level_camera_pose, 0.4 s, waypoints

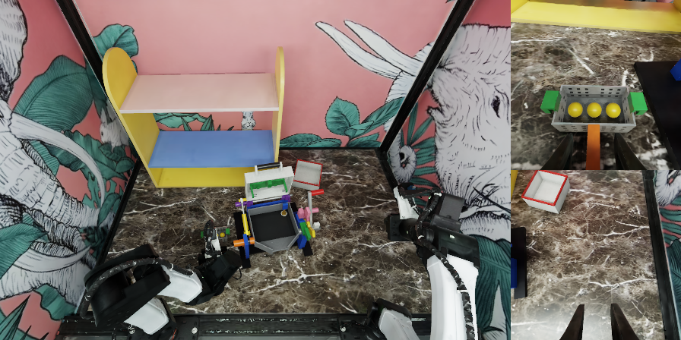R 389 657 353, 0 77 64, 100 -1 0, 23. L -141 845 365, -12 48 87, 99 -1 14, 37. Camera 878, 0 77 64, 100 0 0
R597664338500577564600499500023 L465711341488548587599499514037

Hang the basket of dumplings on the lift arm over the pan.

L465713340489549586599500512037
